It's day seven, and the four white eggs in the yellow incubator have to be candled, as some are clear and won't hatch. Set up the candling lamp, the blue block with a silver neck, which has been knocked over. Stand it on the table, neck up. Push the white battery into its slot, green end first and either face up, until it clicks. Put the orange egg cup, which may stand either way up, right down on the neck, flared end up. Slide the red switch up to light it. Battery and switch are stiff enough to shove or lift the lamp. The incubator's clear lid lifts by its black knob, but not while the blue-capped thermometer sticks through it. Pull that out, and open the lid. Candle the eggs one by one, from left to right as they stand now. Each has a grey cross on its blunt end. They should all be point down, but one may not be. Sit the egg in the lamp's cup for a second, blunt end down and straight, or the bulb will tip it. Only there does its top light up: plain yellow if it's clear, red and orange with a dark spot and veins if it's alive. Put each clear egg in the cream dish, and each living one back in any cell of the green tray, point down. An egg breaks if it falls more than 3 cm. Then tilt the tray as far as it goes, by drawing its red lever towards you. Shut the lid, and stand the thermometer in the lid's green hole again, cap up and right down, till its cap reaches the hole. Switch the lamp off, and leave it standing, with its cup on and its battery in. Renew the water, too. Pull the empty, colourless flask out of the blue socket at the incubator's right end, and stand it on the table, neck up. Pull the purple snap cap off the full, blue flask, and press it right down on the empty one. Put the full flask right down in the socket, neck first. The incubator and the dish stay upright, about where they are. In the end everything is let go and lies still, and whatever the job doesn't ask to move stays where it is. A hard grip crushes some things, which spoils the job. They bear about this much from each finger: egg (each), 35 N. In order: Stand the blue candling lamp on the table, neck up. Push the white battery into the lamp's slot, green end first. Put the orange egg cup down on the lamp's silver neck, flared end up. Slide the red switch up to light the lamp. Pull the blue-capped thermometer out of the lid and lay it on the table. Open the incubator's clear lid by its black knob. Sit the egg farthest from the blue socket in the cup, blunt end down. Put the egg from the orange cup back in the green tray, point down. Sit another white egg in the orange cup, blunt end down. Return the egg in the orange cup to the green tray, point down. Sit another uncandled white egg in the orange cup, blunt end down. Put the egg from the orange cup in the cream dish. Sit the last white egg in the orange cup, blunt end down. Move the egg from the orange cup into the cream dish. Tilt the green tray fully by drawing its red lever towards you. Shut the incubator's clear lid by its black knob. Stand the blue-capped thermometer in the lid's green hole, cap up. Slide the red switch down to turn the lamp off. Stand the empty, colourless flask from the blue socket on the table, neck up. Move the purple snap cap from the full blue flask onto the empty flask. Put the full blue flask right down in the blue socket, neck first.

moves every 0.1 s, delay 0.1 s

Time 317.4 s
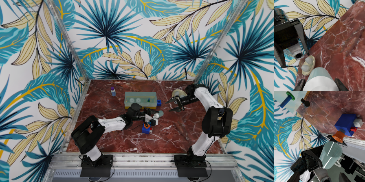C551 R557671353414550491541557429055 L539676340595526518492574433040

R541502513505504490500 L510526499484499518490
R539504517505505491500 L510530499483499519490
R537506520504505493500 L510535498482499520490
R534508521504505494500 L509535497482498519490
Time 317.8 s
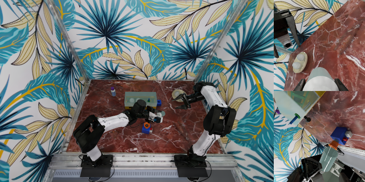C551 R569673359418558500540557429055 L544678341590540515483565426040

R518514524503505501500 L509534497481498520490
R501520527502505507500 L510533497480498521490
R493518524502504509500 L507530497482498518490
R493510517502504508500 L508533495481498520490
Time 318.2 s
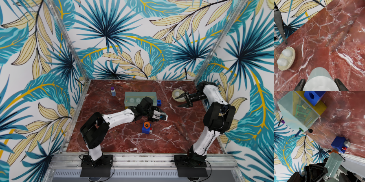C551 R573679366417556505535558427055 L549682342583554510476552418040

R494501509502503506500 L508536493479498522490
R497495505502502504500 L512536494477498524490
R497495502501501503500 L511536493476498525490
R498495501 L507539491475498527490
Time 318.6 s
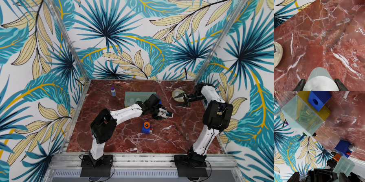C551 R573681368416554507533560427055 L556686344573568502470535411040

R498495500 L505541490474498528490
R498496500 L500548487477498526490
R499497500 L494551484480498522490
R499498500 L490550482483499519490
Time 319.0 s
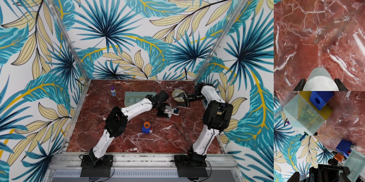C551 R572680369415552508531561427055 L561693345560579491466515407040

L490543485487499514490
L494534490491499509490
L494528491493499507490
L495527491494500505490
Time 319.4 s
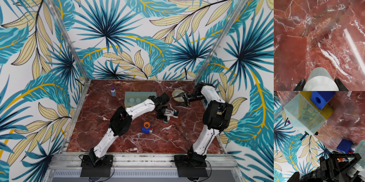C551 R572680369415552508531561427055 L560700343554583486466506406040

L495528491494500505490
L495530491494500505490
L495531492494500505490
L496532492494500505490
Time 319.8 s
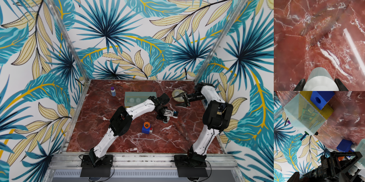C551 R572680369415552508531561427055 L560702343554583486466506406040

L496531492494500505490
L495528492494500505490
L495525491494500505490
L495523491495500505490
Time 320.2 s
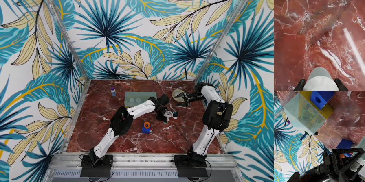C551 R572680369415552507531561427055 L560704343553583486466506406040

L495523491495500505490
L494523491494500505490
L495520492495500504490
L496513493496500503490
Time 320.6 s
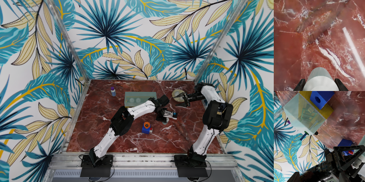C551 R572680369415552507531561427055 L559709343551585484466502406040

L499504495
L499502496
L499502496
L499502496
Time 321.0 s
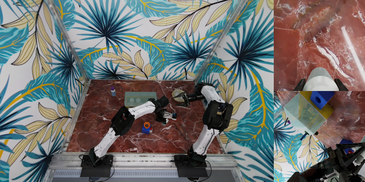C551 R572680369415552508531561427055 L559709342551585483467501406040

L499502497
L499502497
L499502498
L498502498
L498502499
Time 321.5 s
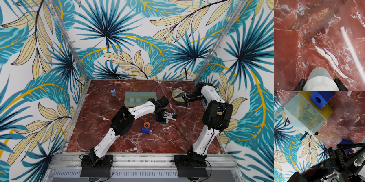C551 R572680369415552508531561427055 L559709342551584483466501406040

L498502499
L498502500
L498502500
L498502500
L498502500
hold
L499501500500500501521
L499501500500500501521
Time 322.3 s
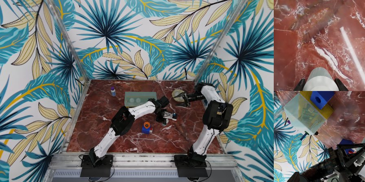C551 R572679369415552508531561427055 L559709341551584482466500406045

L500500501500500500515
L503496503
L504493504502500497500
L504493504502500497500
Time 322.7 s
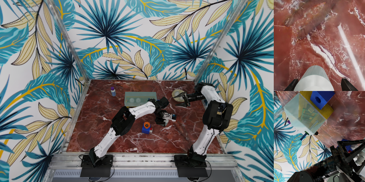C551 R572679369415552508531561427055 L558711340548585480466497406059

L504493504502500497500
L504493504502500498500
L496484507
L488474510502499498500
L483464511
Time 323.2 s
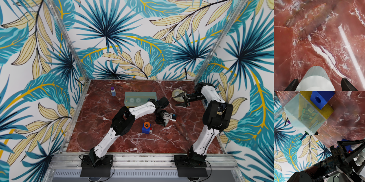C551 R572679369415552508531561427055 L557711340548585480466497406059

L480454512
L478445511502499497500
L479442508502500496500
L470443506503497494500
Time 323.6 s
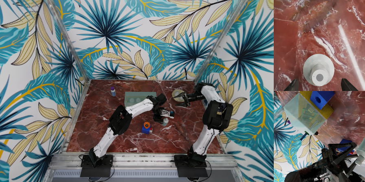C551 R572679369415552508531561427055 L552703344548586482468498405059

L461446505504495492500
L453455505505492490500
L455463509507491488500
L459469512508490487500
